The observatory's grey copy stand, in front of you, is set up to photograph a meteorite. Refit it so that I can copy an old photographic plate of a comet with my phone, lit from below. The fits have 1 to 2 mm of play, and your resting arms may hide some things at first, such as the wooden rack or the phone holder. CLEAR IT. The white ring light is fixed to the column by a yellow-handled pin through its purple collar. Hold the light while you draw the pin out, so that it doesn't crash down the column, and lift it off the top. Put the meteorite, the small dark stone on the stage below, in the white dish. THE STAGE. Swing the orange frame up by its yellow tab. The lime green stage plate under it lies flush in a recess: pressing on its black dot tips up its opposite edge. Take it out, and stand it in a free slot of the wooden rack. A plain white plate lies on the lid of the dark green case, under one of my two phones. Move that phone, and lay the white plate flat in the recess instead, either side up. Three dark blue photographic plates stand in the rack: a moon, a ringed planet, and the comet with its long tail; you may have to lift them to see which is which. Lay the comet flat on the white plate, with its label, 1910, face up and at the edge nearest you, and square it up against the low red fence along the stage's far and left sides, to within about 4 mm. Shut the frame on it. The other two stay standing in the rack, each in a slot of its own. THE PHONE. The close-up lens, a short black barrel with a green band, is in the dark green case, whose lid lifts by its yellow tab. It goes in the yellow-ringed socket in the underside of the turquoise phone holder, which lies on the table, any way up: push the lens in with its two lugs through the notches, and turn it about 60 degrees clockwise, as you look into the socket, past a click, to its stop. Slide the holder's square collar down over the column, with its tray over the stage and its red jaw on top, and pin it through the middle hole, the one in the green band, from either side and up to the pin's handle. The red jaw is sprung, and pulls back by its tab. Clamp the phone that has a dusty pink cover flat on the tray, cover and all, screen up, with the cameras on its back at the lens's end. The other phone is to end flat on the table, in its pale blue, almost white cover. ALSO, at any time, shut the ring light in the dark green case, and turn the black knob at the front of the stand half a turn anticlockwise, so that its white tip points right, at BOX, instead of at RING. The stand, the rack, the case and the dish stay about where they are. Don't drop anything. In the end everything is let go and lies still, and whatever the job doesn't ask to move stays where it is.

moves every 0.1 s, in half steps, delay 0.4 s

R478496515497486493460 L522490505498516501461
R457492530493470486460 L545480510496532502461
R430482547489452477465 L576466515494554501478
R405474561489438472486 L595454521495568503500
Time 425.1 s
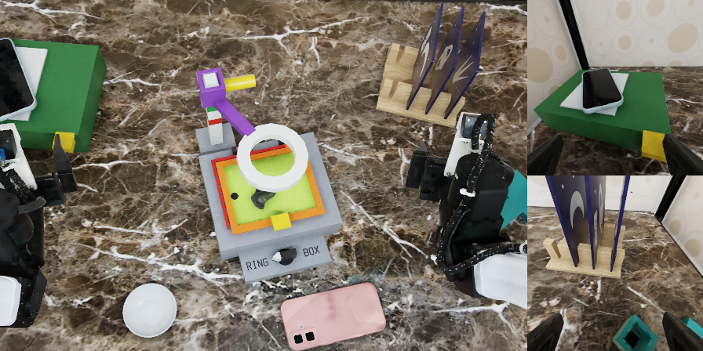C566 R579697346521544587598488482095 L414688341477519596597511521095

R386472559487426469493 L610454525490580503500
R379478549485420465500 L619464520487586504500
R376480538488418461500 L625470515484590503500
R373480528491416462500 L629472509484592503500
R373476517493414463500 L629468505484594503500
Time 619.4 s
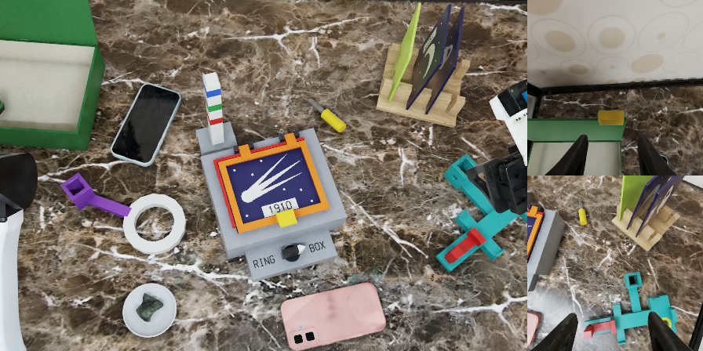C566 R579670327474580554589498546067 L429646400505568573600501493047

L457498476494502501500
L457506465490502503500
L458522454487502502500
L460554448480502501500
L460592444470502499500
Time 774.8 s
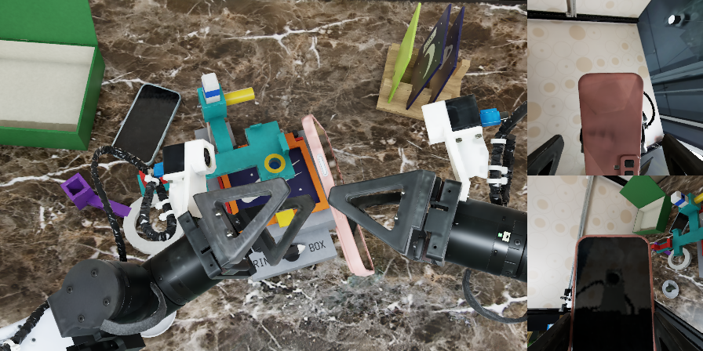C566 R519620293410527535535591520074 L510623296580461545467408478093

R473560546542446471490 L426592518465490557500
R470568543549436468490 L428602517461492561500
R472568538555430467490 L426596513461494561500
R475562530560426467490 L420582510462494560500
R475564527560426467490 L417574502463496558500
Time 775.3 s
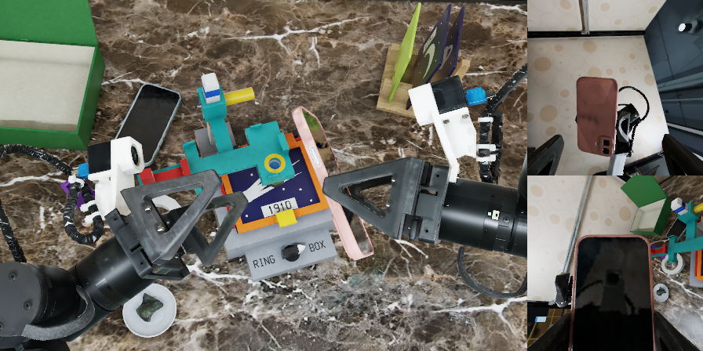C566 R517624300409531529539586532074 L492622297580474554481404482093

R477572527555426467490 L416572496463496556500
R481578525552426464490 L414576493463498556500
R484582526548428461490 L414574488463500553500
R486586522547428460490 L414570488463500551500
R486590518544428457490 L420578496462502554500
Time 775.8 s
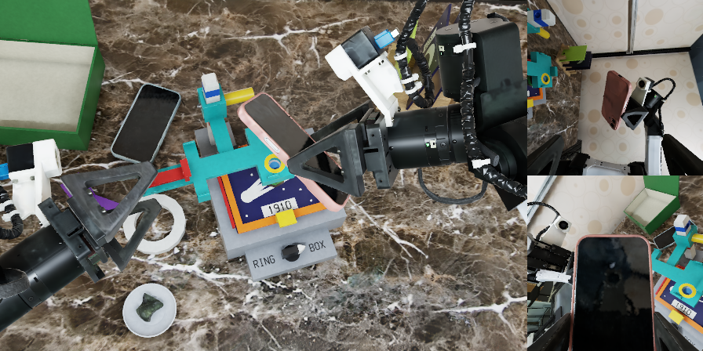C566 R511637314412547507537560571074 L472633301574510566513401500093

R488590517543428455490 L423586506460500555500
R491592518540430454490 L425602525459498558461
R493592519539432452490 L425610538459494562461
R495592509530442452490 L421610553462490565478
R497590499523452451490 L413606564467486569500
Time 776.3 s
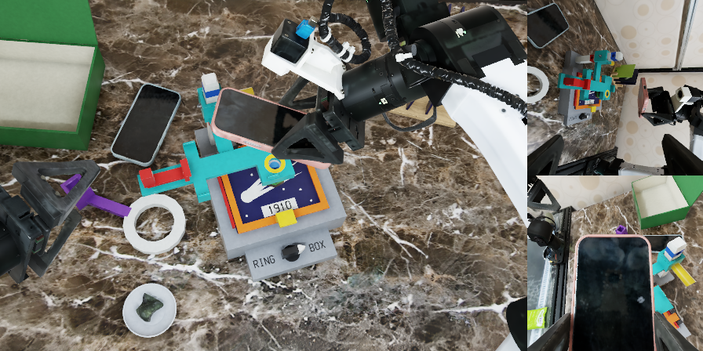C566 R505650328425566494511522597074 L452645304557547567543413524093

R500582482511470453490 L407596569471482569500
R500574473503482456490 L404590573474480570500
R508554470497492466490 L409572573481480567500
R512538474491496476490 L416562574484482563500
R517530476488500484490 L426550567487484555500
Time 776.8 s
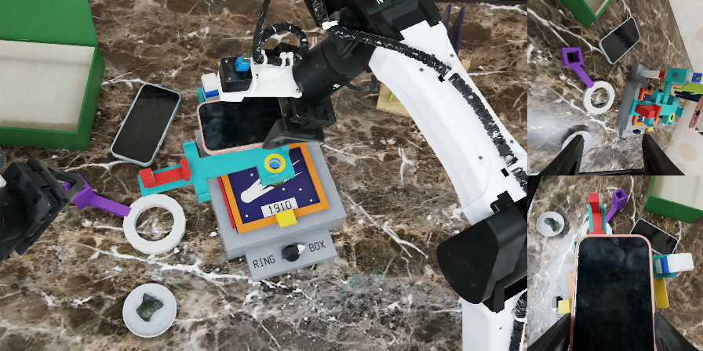C566 R500663337446584494478492597074 L439670313531582548568446549055

R516526477487500486490 L434542561490484549500
R516526472485500487490 L445532551493486541500
R513526472483500488490 L452524543495488536500
R513524472484500490490 L466510532499492525500
R508522476487500491490 L476498523502494517500
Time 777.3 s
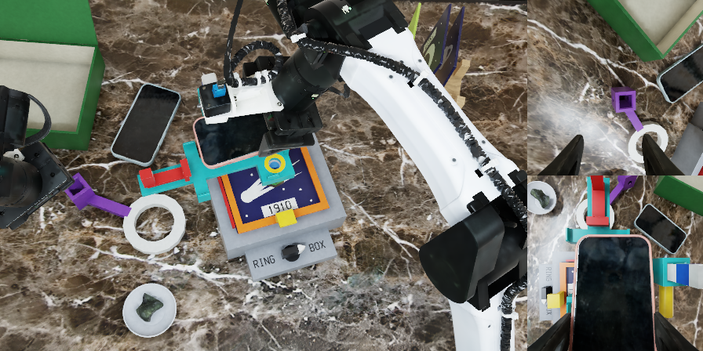C566 R499668337456590497471489595074 L425688323495595532577484562055

R505516482490500494490 L485492516501494511500
R501510488494500496490 L489492514502496508500
R499506494 L490494511499496507500
L491498509499496507500
L494500505498496505500
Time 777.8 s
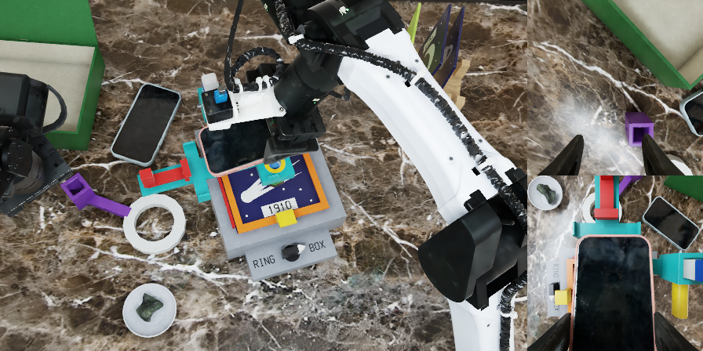C566 R500670335460591493471495595074 L420693328480594528576497565055

L496500500
hold
hold
hold
hold
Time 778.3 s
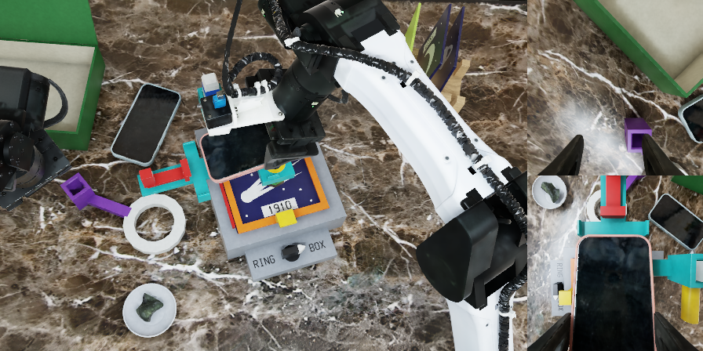C566 R500671334461592491470497595074 L419692329477593528575499566055

hold
hold
hold
R495500498
R492502497502500499490
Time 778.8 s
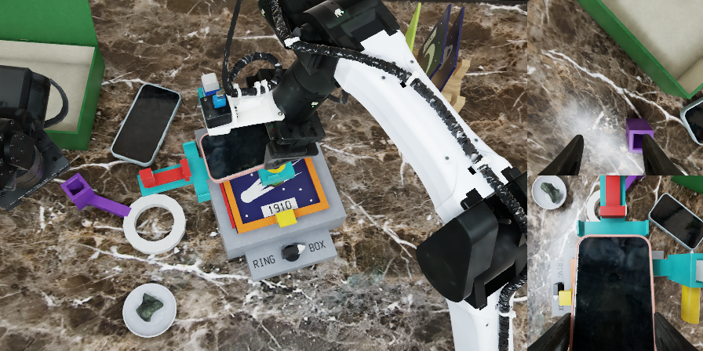C566 R500671334461592491471497596074 L418692329476593527575500567055

R487506495
R481508493505500496490
R483510497505500496490
R485510501505502497490
R491514504
R495514507
R499508507
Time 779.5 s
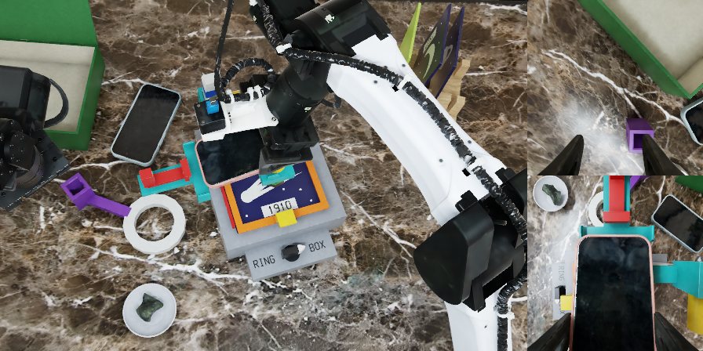C566 R498673332463592490470498595074 L418692329476593527575500567055

R503502505
R504498503
R504498503
R499498503
R496498500
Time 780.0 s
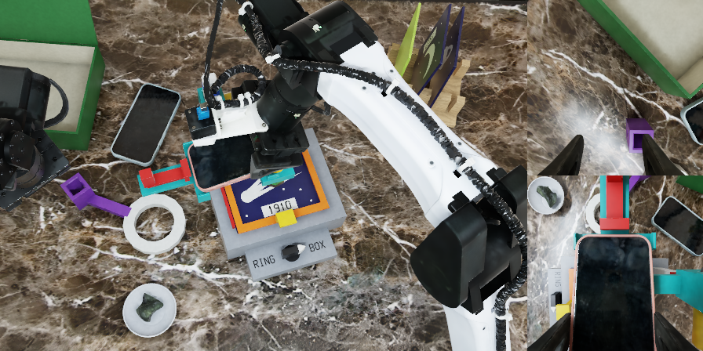C566 R496675332462592491471497596074 L418692329476593527575500567055

R491498500
R488498499
R486498498
R483498497
R475498494
R468500493
R463502491
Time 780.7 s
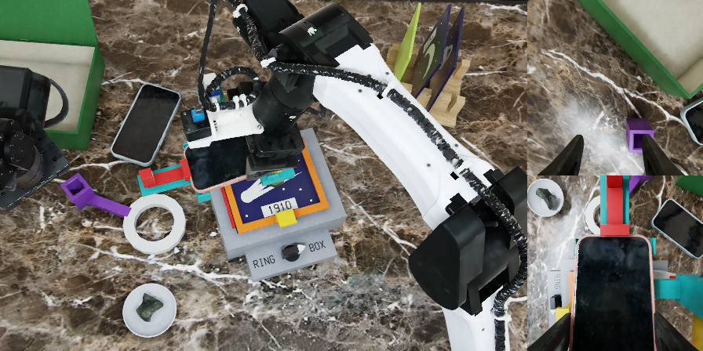C566 R495675331462592492471497596074 L418692329476593527575500567055

R457504490500496504490
R453506489498496505490
R447506488499496507490
R445506487497494508490
R442508486497494508490
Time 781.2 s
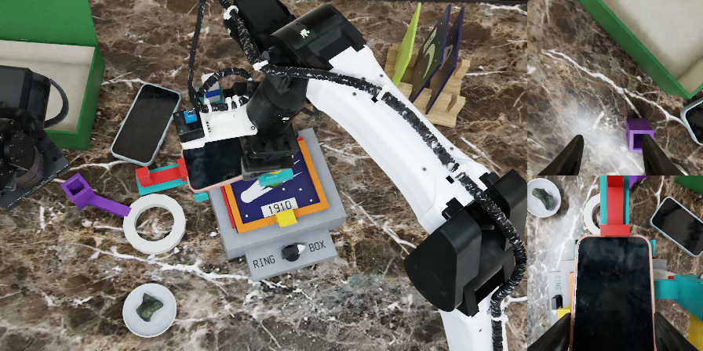C566 R493674331465593494473496596074 L418692329476593527575500567055

R447508488497494508490
R455508489498494510490
R460508490500494509490
R460508490500494509490
R462508490500494509490
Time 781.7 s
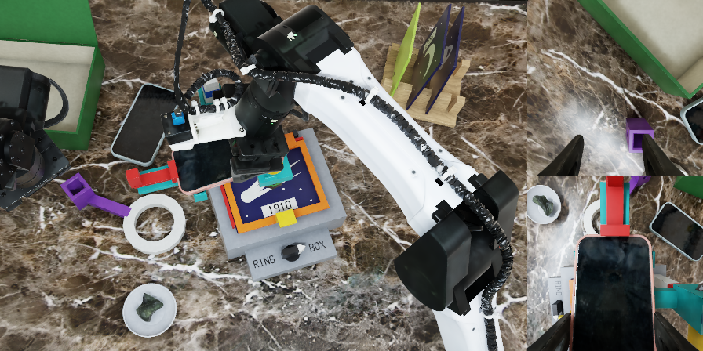C566 R490674330465594494473497596074 L418692329476593527575500567055

R463508491500494509490
R463508491500492509490
R463508491500492509490
R463508491500494509490
R463508491500494509490
R465508492499494507490
R465508492499494507490
R468508493499494507490
R468508493499494507490
R468510493496494511490
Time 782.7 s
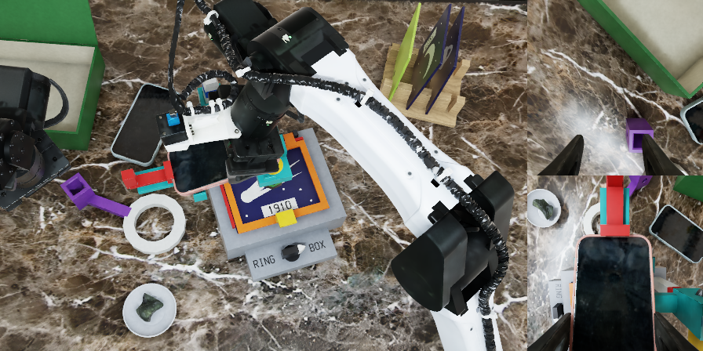C566 R489674330465594494474496596074 L418692329476593527575500567055

R469510495494496514490
R469512495491496518490
R469514495488498521490
R474514497489498523490
R479514499491498522490
R479514499493498523490
R479514499493496523490
R480514501496496524490
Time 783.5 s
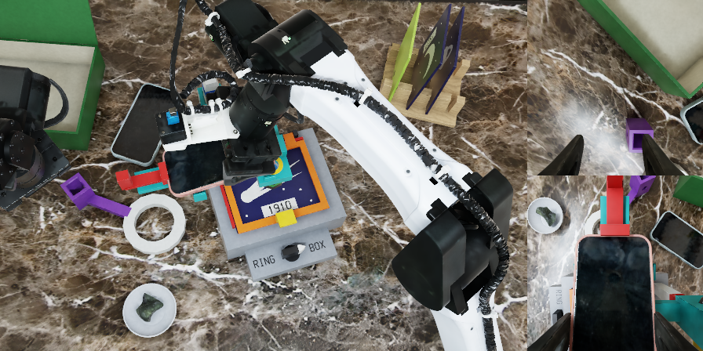C566 R487675329461591491474499597074 L418692329476593527575500567055

R480514501496496524490
R482510500498496519490
R482506500499496512490
R488504499499496507490
R494504501499496507490
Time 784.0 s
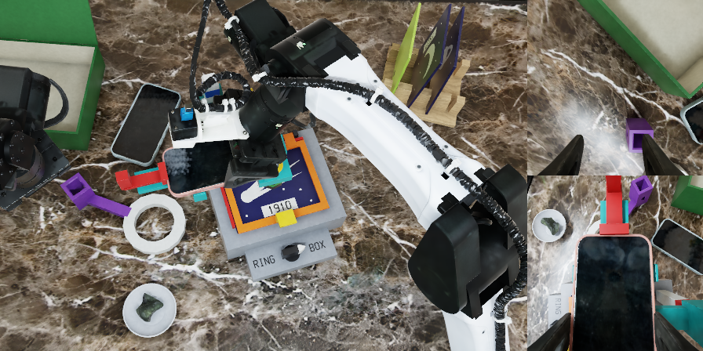C566 R487678329451586487475500597074 L418692329476593527575500567055

R499504503502494508490
R506506504502494508490
R512506506501494506490
R517504507501496506490
R522506509502496504490
R527504509
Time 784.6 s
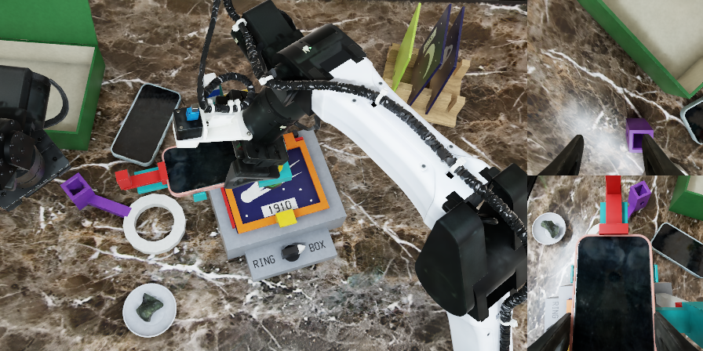C566 R488678329448584487474499597074 L418692329476593527575500567055

R529504510
R532506511503498501490
R527504509
R521506507
R514504506
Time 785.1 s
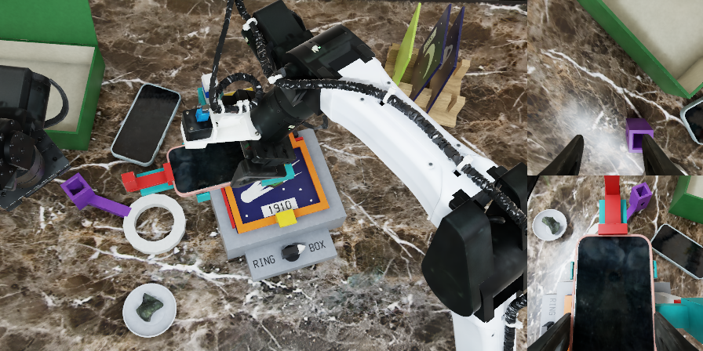C566 R489679330446583486472497596074 L418692329476593527575500567055

R513504505
R513504505
R513504505
R513504505
R513504505
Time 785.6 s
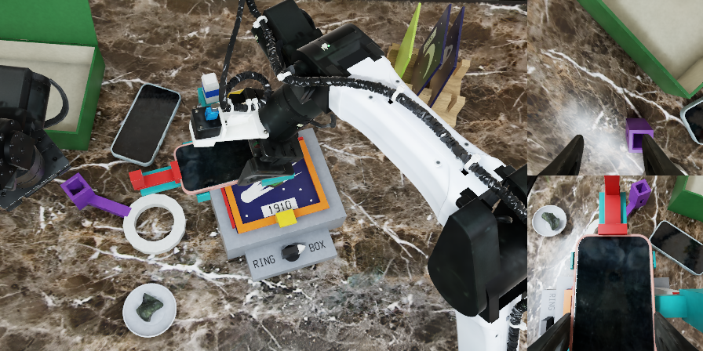C566 R492679331445583487472497596074 L418692329476593527575500567055

R513506505
R513506505
R513504505
R512506503
R513506505501498497514
R513506505499498498509
R513504505499498498508
R511502504
R507502501
R505502502
hold
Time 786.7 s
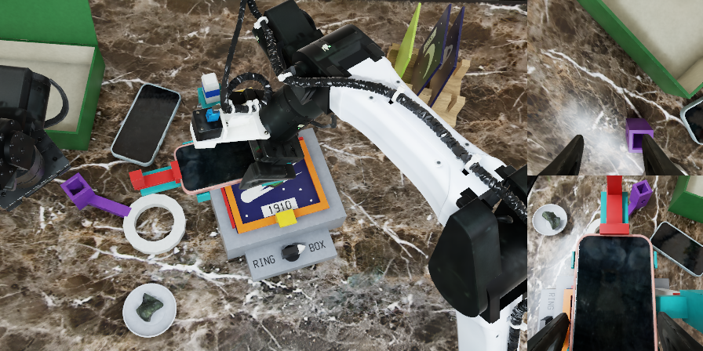C566 R492679331445582487470496595083 L418692329476593527575500567055

hold
R499496503
R497492504503502501511
R497492504503502501511
R497494504503502501507
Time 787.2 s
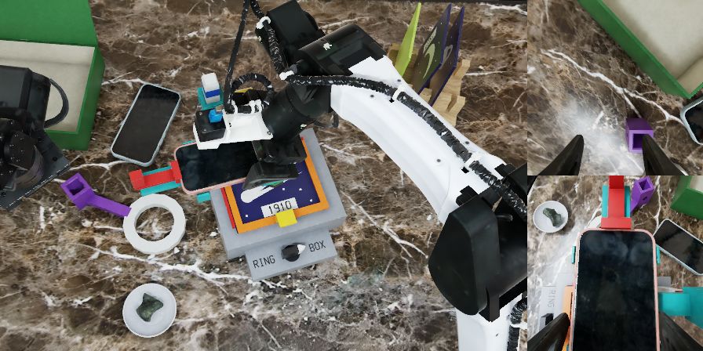C566 R493680331446583486470497595083 L418692329476593527575500567055

R499494503
R498494501
R500496500
R498486501
R498478501
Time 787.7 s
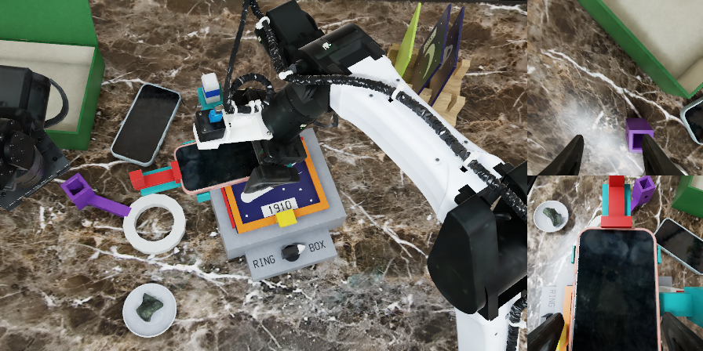C566 R493680331446583485470497595093 L418692329476593527575500567055

R498466501
R501464497500500500500
R506460495
R510460493495498498500
R522450494495498498500
R529444495492498497500
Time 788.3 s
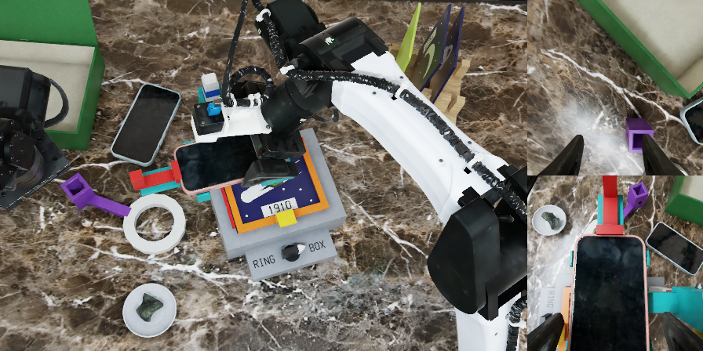C566 R492676332445582488471495595093 L418692329476593527575500567055

R534456492489498496500
R533464491488496494500
R523492482486496494500
R513508481488494493500
R508520480488494494500
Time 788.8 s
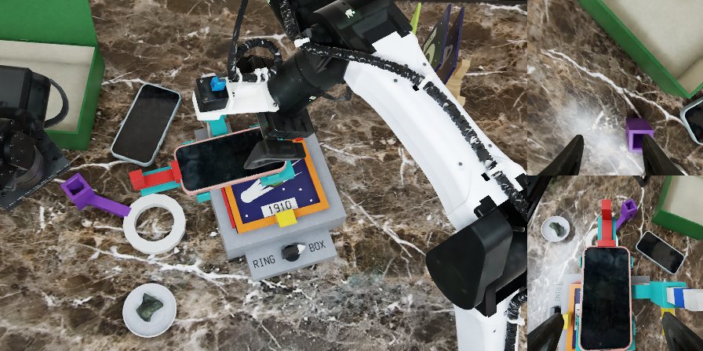C566 R494662334443582491472491596093 L418692329476593527575500567055

R503518488492496497500
R501516493493496499500
R499516494495496498500
R499516494495496498500
R498514496
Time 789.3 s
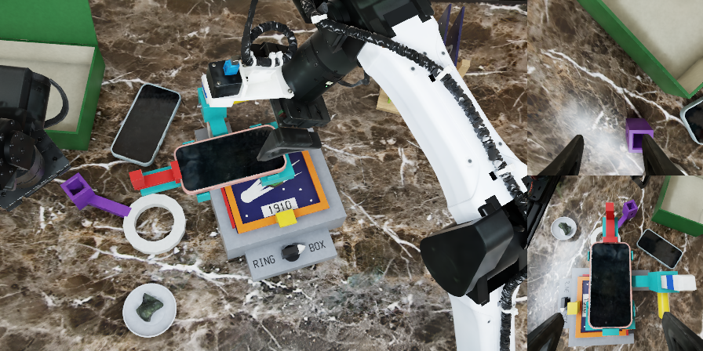C566 R497657333444582489472494596093 L418692329476593527575500567055

R501510497
R501506497
hold
hold
hold
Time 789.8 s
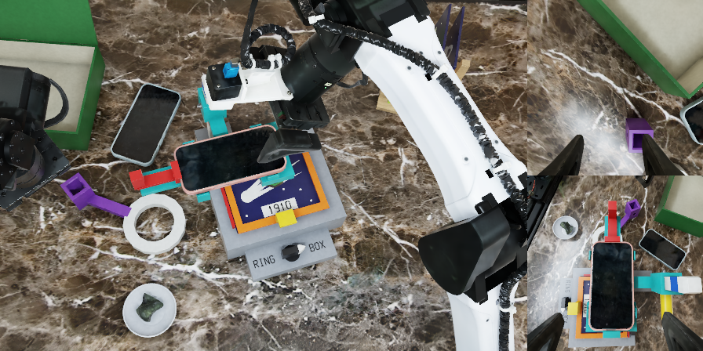C566 R497659333445582487470496595093 L418692329476593527575500567055

hold
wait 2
R528496498502518504460 L519506502499500498500
R557496495502536508460 L540512505496500495500
R595482494508560512468 L552514506495500494500
R609446510523578520489 L552514506492498493500
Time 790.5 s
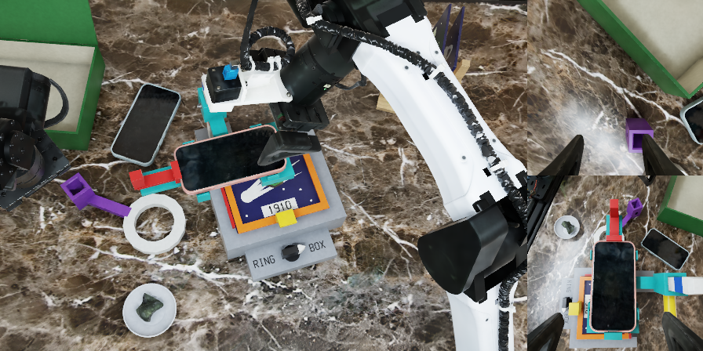C566 R497660332445582485470497595093 L418692329476593527575500567055

R612432517531588523494 L540512501493496495500
R615442522530592521500 L534510497493494495500
R619456525525594519500 L521508492494494496500
R624466527521596516500 L507504492495494498500
R628466525519596515500 L500502491497496499500
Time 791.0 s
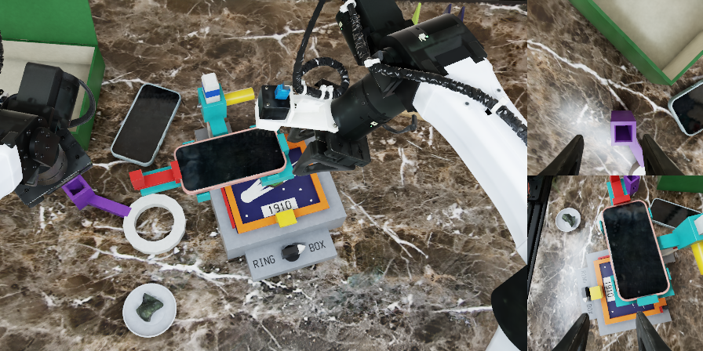C566 R514664325442582495497504600045 L426694331479594526576499564055

R629464520519594515500 L498502492
R622464519518588514500 L498502492
R616466515517582512500 L498504492
R600470514516572510500 L498504492
R593472513515564508500 L499502494
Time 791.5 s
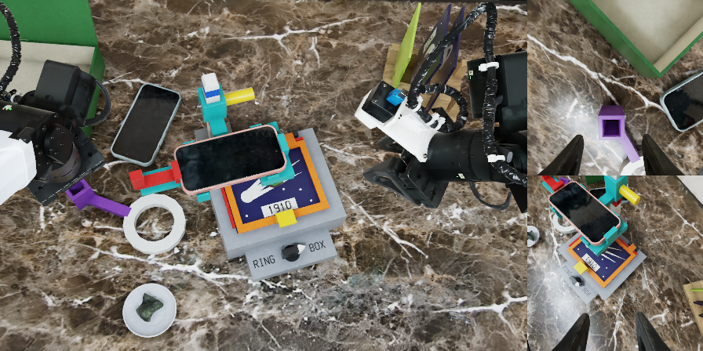C566 R540661323444575535552499585044 L430694332480595525576499565055

R577472512516552506500 L499502494
R566472513515544504500 L500502496
R542474513514530502500
R527474514513520498500
R516474515514514498500
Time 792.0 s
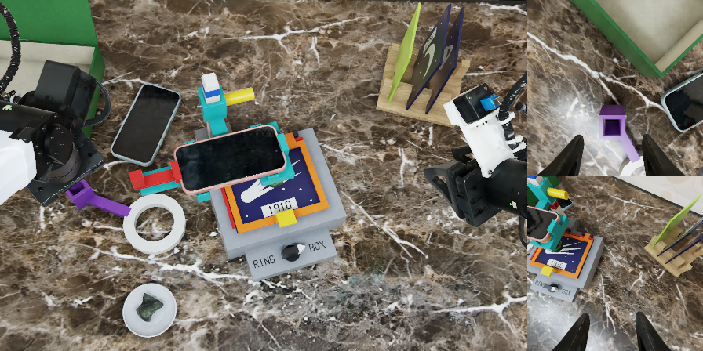C566 R560660322461571559585502553044 L430695331480595525575499566055

R514474515513510496500
R514474515513510496500
R513474514513508496500
R512476512513508496500
R509480509510504497500
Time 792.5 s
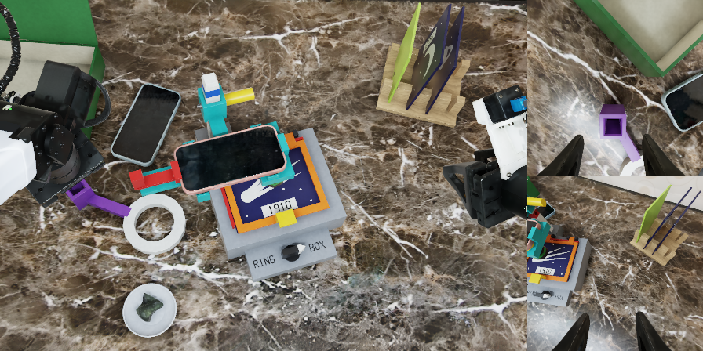C566 R565660322468570564591504542044 L430695331480595524575499566055

R505488506506502499500
R502498504
hold
hold
hold
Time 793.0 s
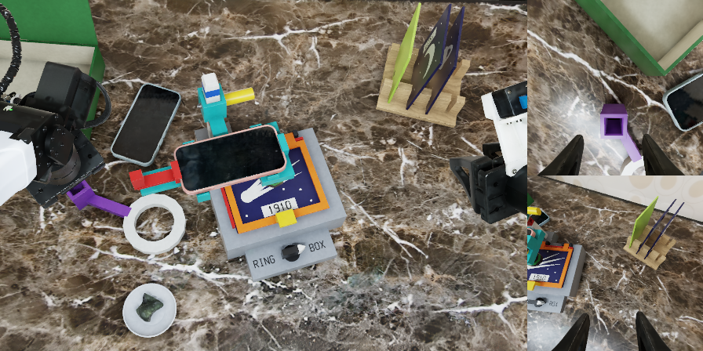C566 R566657323471567569592500539044 L430695331480595524575499566055

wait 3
L500514500
L502528499
L502544499499500498500
L503552507
L503554512
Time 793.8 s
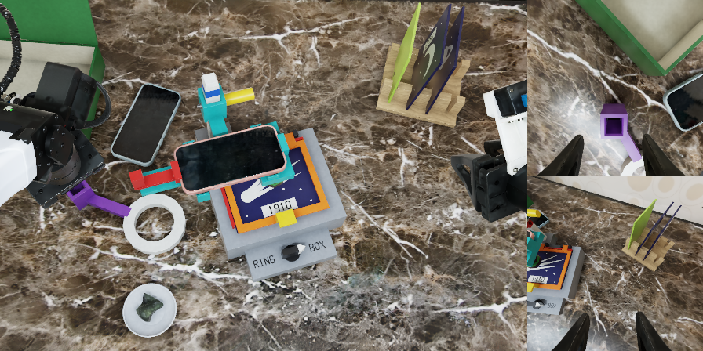C566 R567656324472566569592500538044 L430695330480595524575500566055

L502556514
L502546514
L502536517
L502522517
L502514514
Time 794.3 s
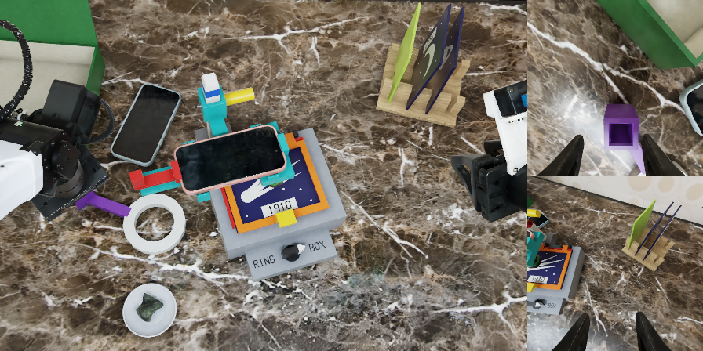C566 R567656324472566569592500538044 L430703328480596522575501566055

L501510511
L499510507
L500512504
L500512504
L499510503498500501460
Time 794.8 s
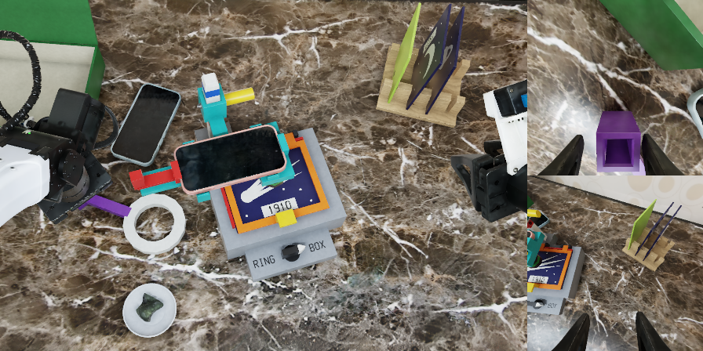C566 R567656324471566569592500538044 L430707329480595523575499566055

L499506503498500501460
L498502501498500501463
L497502499498500501466
L497502499498500501466
L497502499498500501466
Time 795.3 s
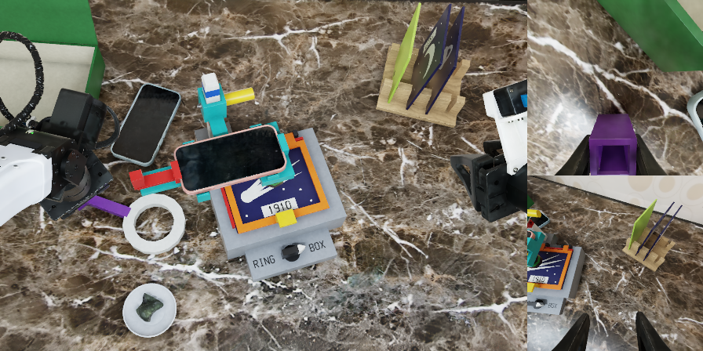C566 R566656324471566569592500539044 L430708330481595523575499566036

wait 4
L498482501
L494462501
L484436508
L473410518
L441394544508496498490
L416388561513494498490
L395392568513494498490
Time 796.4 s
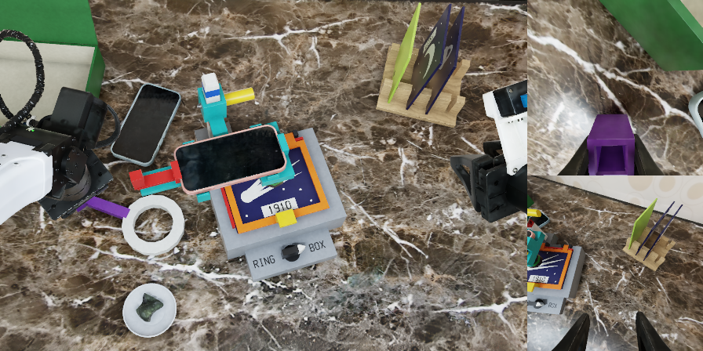C566 R566656324471566569592500539044 L430708329480596520575502566034

L393404567509498500490
L401428576504500500490
L408444586502502499490
L419458599504502498490
L424466605506500499490
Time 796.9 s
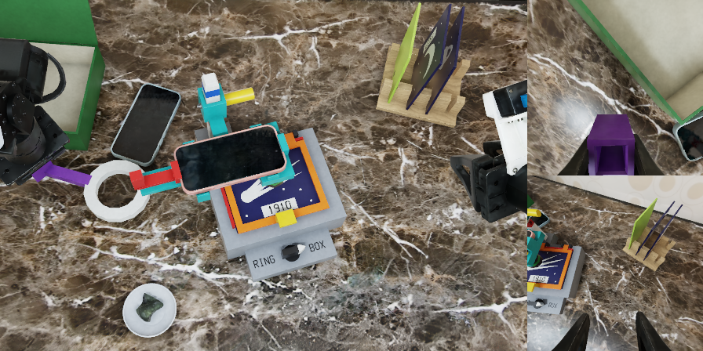C566 R566656324471566569592500539044 L415693338479596520570501571034

L433470601506500499490
L440468596509498500490
L450466580509498500490
L455464568509498500490
L464462550506498499490
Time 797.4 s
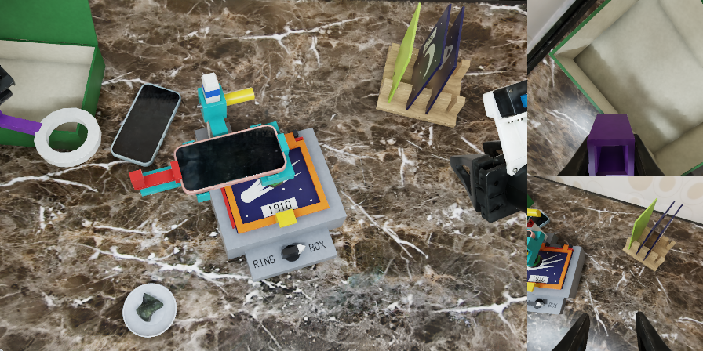C566 R566656324471566569592500539044 L396690357479596517568502574034

L469464542506500499490
L481464520
L490464507
L497462499506500499490
L498460505509500500490
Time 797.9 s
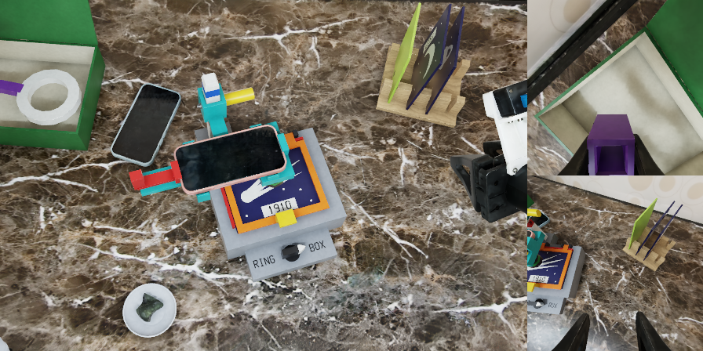C566 R566656324471566569592500539044 L386691373478596517566501575034

L496460511512500501490
L495460513514500502490
L494464512512500501490
L495468509510500502490
L495470507510500502490
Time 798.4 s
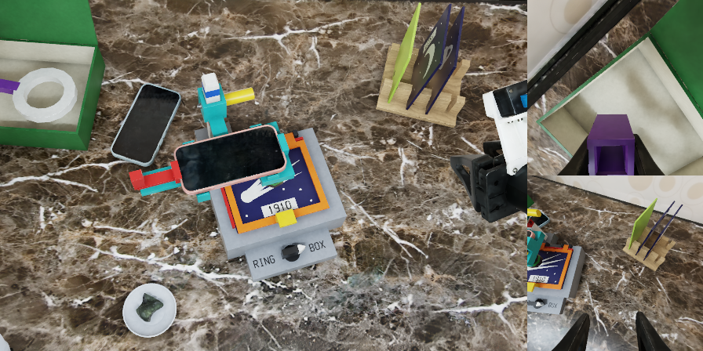C566 R566656324471566569592500539044 L385691374479597514566503575034

L497478504507500501490
L498480501
L500482500
L500484500
L502490499
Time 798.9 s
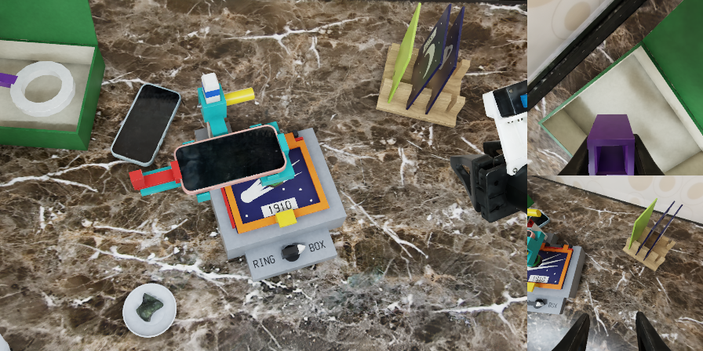C566 R566656324471566569592500539044 L384689375479596517566501575034

hold
L501506497
L500508500
L500504500
hold
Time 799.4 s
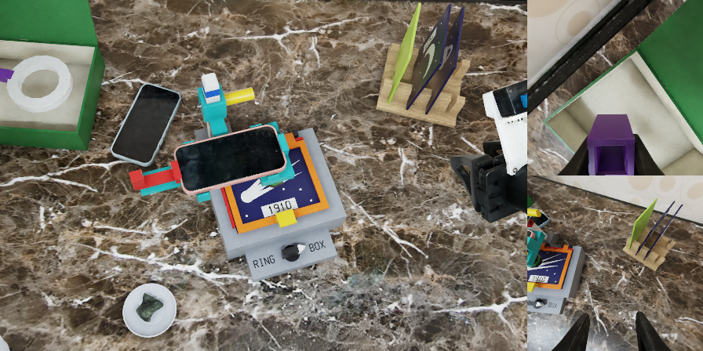C566 R566656324471566569592500539044 L384686375479596520566499575034

hold
L499514503
L497524504
L495540504501500502490
L494546505
L493550508
L491546513507500505490
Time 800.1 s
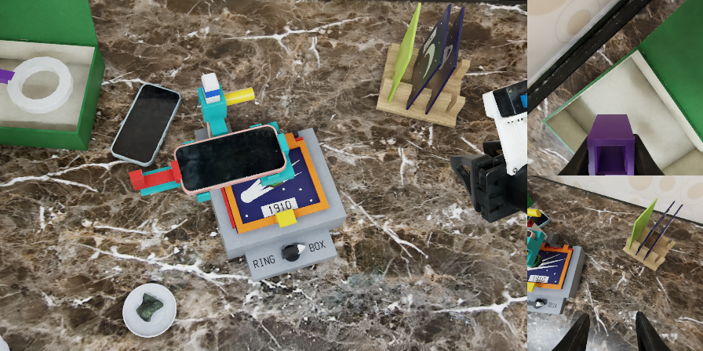C566 R566656324471566569592500539044 L384687375479596520566499575034

L492548515509500505490
L492548515509500505490
L492532515509500505490
L492518515509500505490
L492508515509500505490
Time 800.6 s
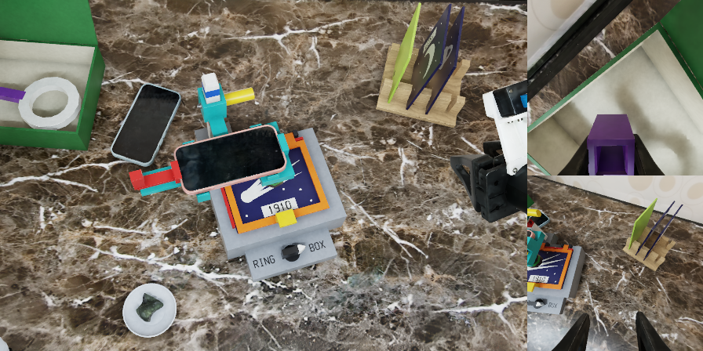C566 R566656324471566569592500539044 L385700374480596516566501575034

L494510510506498504490
L495510504
L496510500
L496510497
L496510497
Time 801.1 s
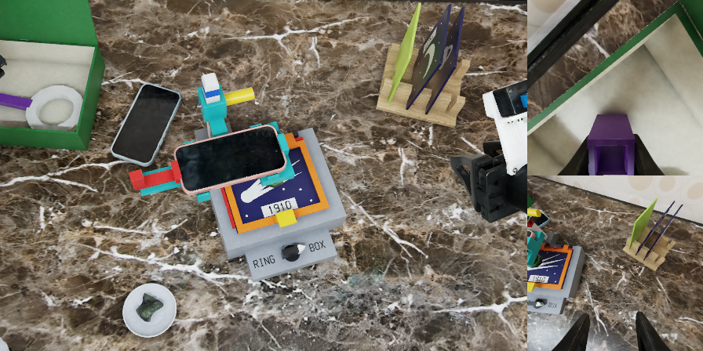C566 R566656324471566569592500539044 L384707375479596520566499575034

L498510496498500501514
L498510496498500501512
L498510496498500501511
L498510492
L499512489494498501500
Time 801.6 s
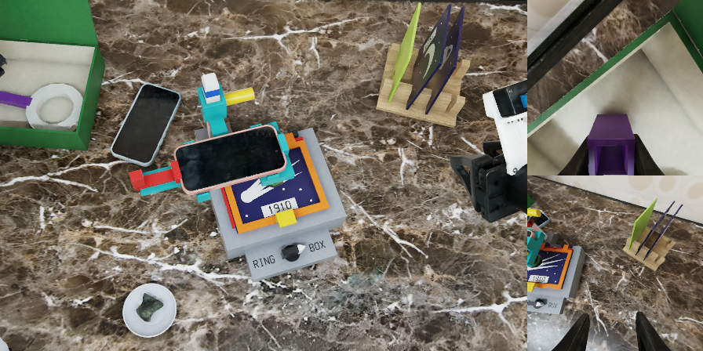C566 R566656324471566569592500539044 L384707376478595521566498575034

L499510489
L500510491
L500510491
L500510491
L501508493
L501508497
